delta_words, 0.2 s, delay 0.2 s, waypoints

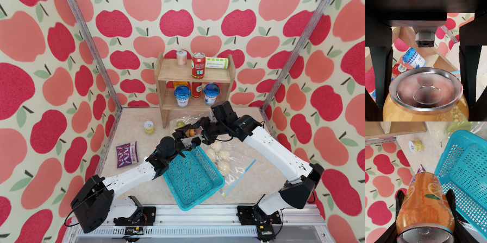R 57 576 405, -69 66 29, 51 73 -45, 66. L 47 599 431, 65 3 76, 50 74 -45, 67. Camera 878, 0 77 64, 100 0 0

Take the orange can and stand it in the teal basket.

R right 0 tipaway 0 close 16 L up 1 near 1 tipaway 1 open 26
